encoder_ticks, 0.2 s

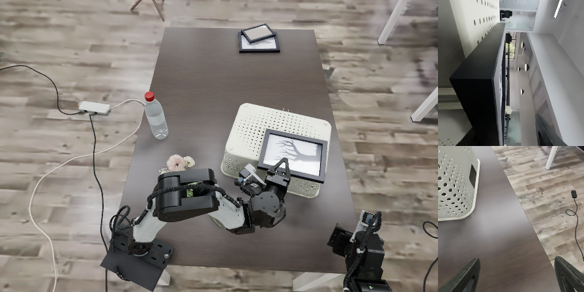R joints 17 48 12 -2 14 10, 266 -269 91, 81 0 -59, 1 -100 0, 80. L joints -60 119 53 69 -59 -90, 355 -19 173, 100 -2 3, -3 4 100, 53. Camera -108 -9 929, 50 22 -84, 39 -92 -1
2246,2594,2188,2029,2205,2163,80,1362,3401,2649,2834,1379,1025,53

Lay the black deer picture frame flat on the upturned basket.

2246,2594,2188,2029,2205,2163,80,1361,3409,2635,2810,1390,1023,60
